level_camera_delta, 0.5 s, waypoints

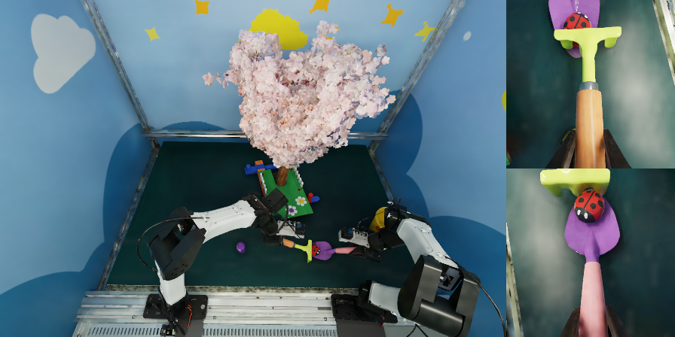R 359 805 293, -45 89 7, 20 2 98, 22. L 110 795 323, 49 86 -12, -19 -2 -98, 22. Camera 870, 1 77 64, 100 -1 0

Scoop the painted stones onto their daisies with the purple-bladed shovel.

R500500500500500499478 L508496504502499498478
